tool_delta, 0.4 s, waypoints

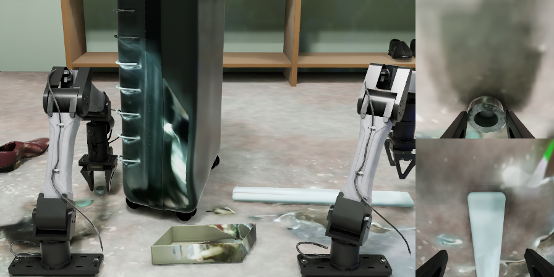R 532 557 1359, -1 100 -1, -9 -1 -100, 92. L -316 642 1419, 0 100 -2, 100 0 -7, 45. Camera 663, 0 33 94, 100 0 0

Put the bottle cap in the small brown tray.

R500500500500500500501 L442474442502507528490
